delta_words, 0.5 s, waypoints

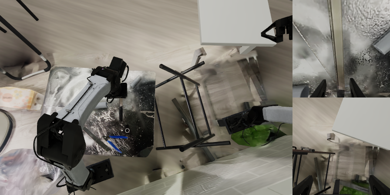R 448 429 340, -16 88 45, 95 1 32, 95. L -137 714 183, 0 100 -1, 100 0 4, 40. Camera 749, 0 97 23, 100 0 0

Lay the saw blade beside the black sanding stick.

R right 0 L right 1 down 22 near 3 ccw 1 open 1
